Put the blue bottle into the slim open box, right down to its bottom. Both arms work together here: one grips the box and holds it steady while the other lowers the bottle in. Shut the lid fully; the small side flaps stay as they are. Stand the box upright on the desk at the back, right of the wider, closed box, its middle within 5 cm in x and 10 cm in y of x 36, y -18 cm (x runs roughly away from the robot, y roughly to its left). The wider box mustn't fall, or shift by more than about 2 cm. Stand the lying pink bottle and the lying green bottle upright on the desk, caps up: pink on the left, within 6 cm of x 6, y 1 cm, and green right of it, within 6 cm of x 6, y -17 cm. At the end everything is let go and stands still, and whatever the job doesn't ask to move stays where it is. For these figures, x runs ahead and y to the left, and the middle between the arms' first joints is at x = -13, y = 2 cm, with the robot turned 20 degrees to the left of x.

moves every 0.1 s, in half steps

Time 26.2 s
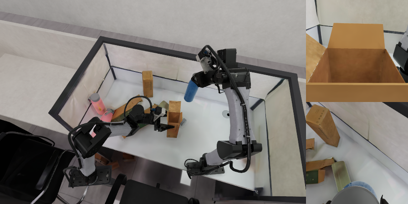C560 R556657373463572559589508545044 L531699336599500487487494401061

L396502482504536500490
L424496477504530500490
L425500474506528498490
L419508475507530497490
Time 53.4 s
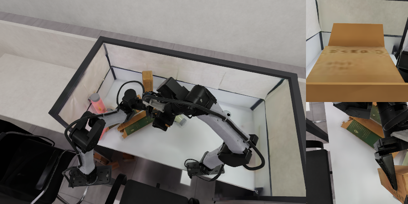C560 R510663325454587518539502592091 L525689350598498480480495402061

R502500504 L556460538504484494490
L559462539504480494490
L569466541503478497490
L583464546505474496490
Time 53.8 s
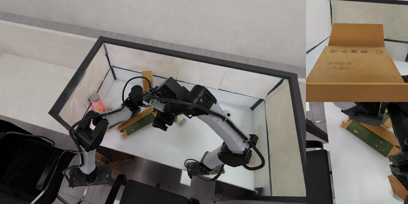C560 R510663325454587518540502592091 L534686357599498489489494401061

L563468533507480495490
L562472535509476494490
L571478542507472497490
L586480547507468497490
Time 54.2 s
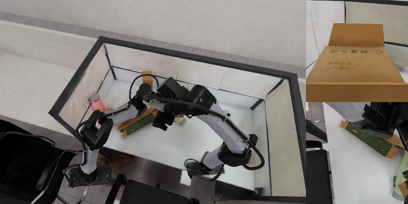C560 R510663326455587518540502592091 L544685362600499501501494400061

L589488548506466500490
L586492552506464500490
L579492552508464499490
L578498553508460499490
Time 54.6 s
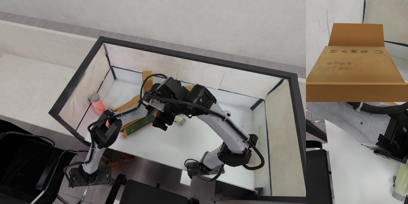C560 R510663326455587518540502592091 L557688370599503516517494402061

L577502551506458500490
L566500540506462500490
L564504541506460500490
L562506542506458500490
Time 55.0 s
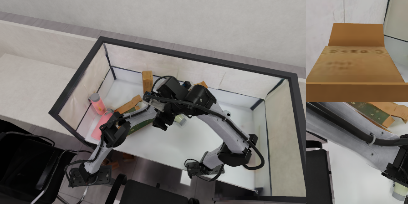C560 R510663326455587518540502592091 L567693376594507534535495406061

L551500535507464497490
L541506527506466498490
L535506522505470496490
L532502520507474495490
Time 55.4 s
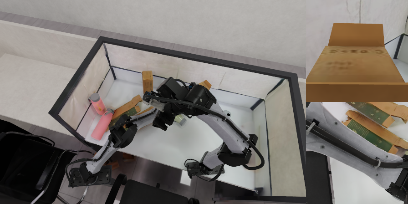C560 R510663326455587518540502592091 L573699381587509549549496413061

L524496512505482496490
L517496504505488496490
L513492499506492493490
L514490497506494493490
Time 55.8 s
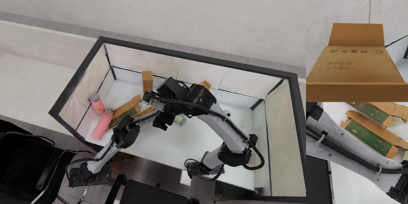C560 R510663326455587518540502592091 L574703383583510554555497416061

L517492493506496493490
L518494491506498493490
L517486489506500493490
L517484489506500493490
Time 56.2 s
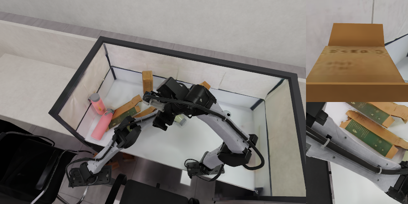C560 R510663326455587518540502592091 L574706384583510556556497417061

L515484490505500491490
L516484487505500491490
L516484487504502494490
L516486487504502494490
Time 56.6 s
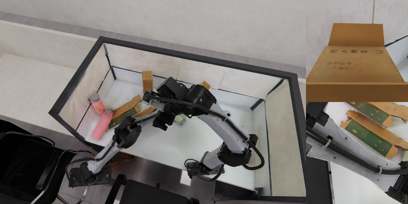C560 R510663326455587518540502592091 L574705384582509556556497417061

L516484487504502494490
L516484487504502494490
L516482485504502494490
L516480485504502494490
L516480485504502494490
L516482485504502494490
L514480488504502494490
L514480488504502494490
L516480485504502494490
L516480485504502494490
L514480488504502494490
L514480488504502494490
L516480485504502494490
L516480485506502493490
L514480488506502493490
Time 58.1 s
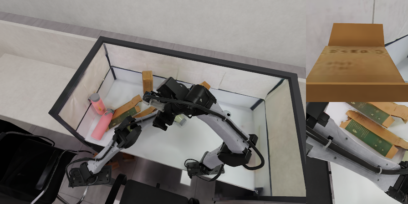C560 R510663326455587518540502592091 L574706384582509556556497417061

L514482486504502494490
L516484485504502494490
L516484485504502494490
L516484485505502496490
L514484486505502496490
L514484486504502494490
L516484485504502494490
L516488485504502494490
L514492486504502494490
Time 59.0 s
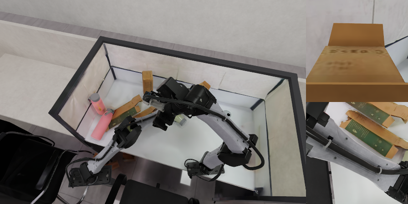C560 R510663326455587518540502592091 L574705384582508556556497417061

L516498485505502496490
L516508485
L516512485
L516516485
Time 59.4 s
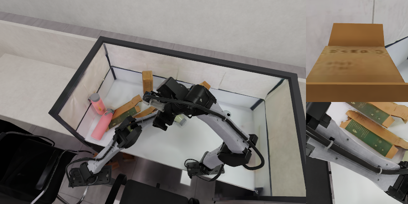C560 R510663326455587518540502592091 L575706384583507556556497417061

L515514483
L515512483
L515516483
L513522484
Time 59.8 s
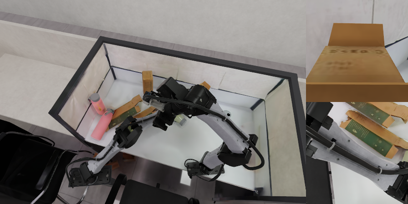C560 R510663326455587518540502592091 L575707384583506556556497417061

L513524484
L512524482
L512524482
L512522482
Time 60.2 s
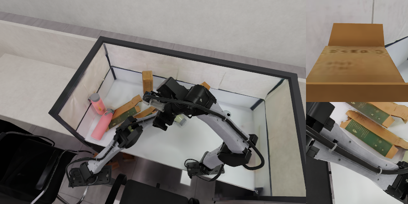C560 R510663326455587518540502592091 L575707384583505556556497417061

L513522484
L513524484500502500532
L513522484500502500532
L513526484501502502518
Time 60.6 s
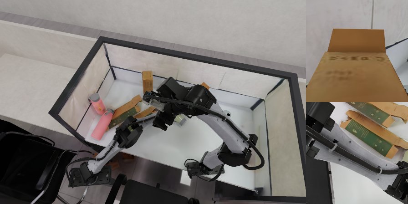C560 R510663326455587518540502592091 L575706384583504556556497417091

L512528482
L513528484
L513530484
L513530484
L513530484
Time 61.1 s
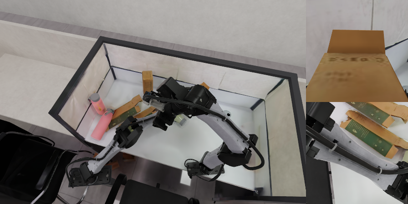C560 R510663326455587518540502592091 L575706384583503556556497417091

L512530482
L511528485
L507520491
L501512497
